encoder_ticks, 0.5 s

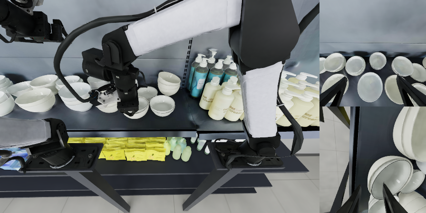R joints 75 119 100 -61 13 -27, 149 106 88, 25 10 -96, 95 17 27, 39. L joints 18 52 65 -49 15 10, 274 357 299, 82 1 -57, 2 -100 0, 92. Camera -174 2 389, 75 -3 -66, -2 -100 2
2900,3408,3182,1354,2197,1744,39,2258,2641,2785,1487,2213,2165,92

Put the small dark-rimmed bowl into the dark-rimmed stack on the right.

2889,3405,3154,1358,2197,1744,38,2258,2641,2785,1487,2213,2165,92
